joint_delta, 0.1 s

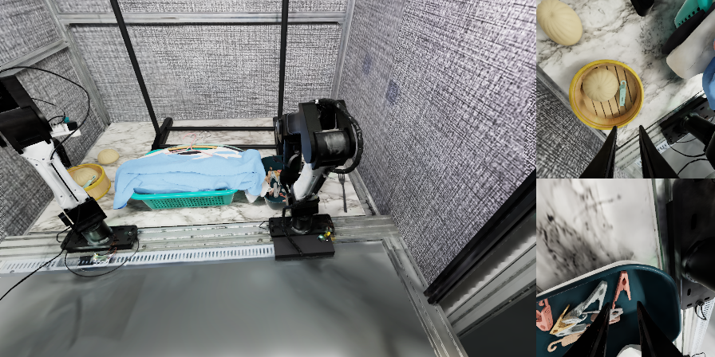R joints 6 69 35 -64 0 114, 131 -290 56, -12 -1 -99, -94 31 11, 35. L joints 45 89 74 -79 15 79, 207 449 157, 12 -25 -96, -56 -82 14, 26. Camera -496 -160 669, 75 -6 -66, -8 -100 0

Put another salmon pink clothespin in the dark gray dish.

R505510493508505511501 L500500500500500500501
